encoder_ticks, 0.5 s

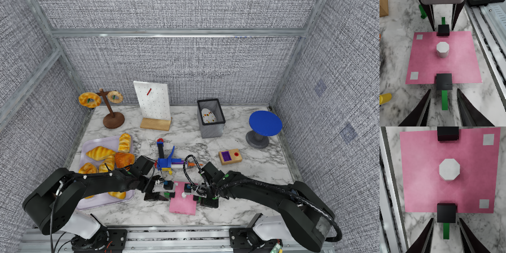R joints 45 75 33 -29 -13 -36, 147 -103 30, 4 37 -93, 99 -12 0, 44. L joints -36 87 32 -10 37 53, 168 53 34, -9 -68 -73, -99 14 -2, 43. Camera -128 -44 878, 63 -1 -78, -1 -100 0
2558,2902,2418,1713,1898,1638,44,1634,3043,2413,1936,2464,2657,43

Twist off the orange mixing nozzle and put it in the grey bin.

2531,2834,2466,1540,1869,1578,44,1647,3025,2417,1861,2460,2680,44
